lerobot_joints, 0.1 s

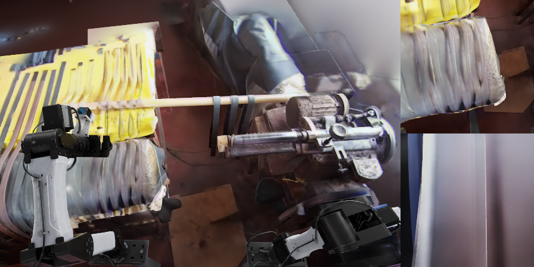R joints -73 97 39 -3 -7 10, 123 -622 1, 27 -43 -86, -96 -20 -20, 55. L joints 12 76 98 -83 7 11, 277 332 314, 48 -1 -88, -1 -100 0, 95. Camera -104 -37 974, 55 3 -83, 2 -100 -2
{"right_j1.pos": -73.2, "right_j2.pos": 96.9, "right_j3.pos": 39.3, "right_j4.pos": -2.9, "right_j5.pos": -7.5, "right_j6.pos": 9.5, "right_grip.pos": 58, "left_j1.pos": 12.4, "left_j2.pos": 76.3, "left_j3.pos": 97.8, "left_j4.pos": -83.3, "left_j5.pos": 6.6, "left_j6.pos": 11.1, "left_grip.pos": 100}

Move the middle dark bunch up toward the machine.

{"right_j1.pos": -67.4, "right_j2.pos": 98.3, "right_j3.pos": 36.7, "right_j4.pos": 2.5, "right_j5.pos": -3.6, "right_j6.pos": 17.1, "right_grip.pos": 16, "left_j1.pos": 12.4, "left_j2.pos": 76.3, "left_j3.pos": 97.8, "left_j4.pos": -83.3, "left_j5.pos": 6.6, "left_j6.pos": 11.1, "left_grip.pos": 100}
